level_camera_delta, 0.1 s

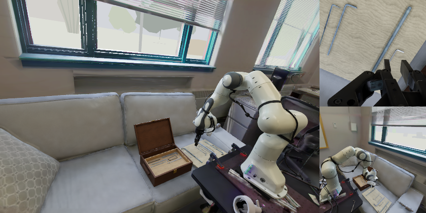R 463 838 1090, 4 99 -9, -50 -6 -86, 20. Camera 991, 7 43 90, 99 -16 0

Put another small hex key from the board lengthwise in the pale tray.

R565538553501542499499
